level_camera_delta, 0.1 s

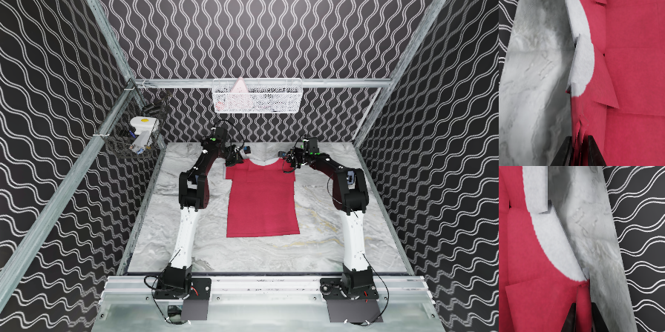R 186 838 720, -57 60 55, 15 -59 79, 11. L -44 825 691, 62 75 25, 6 28 -96, 12. Camera 895, 0 78 62, 100 0 0

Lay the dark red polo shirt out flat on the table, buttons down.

R500513493496499500489 L501503499498499500488
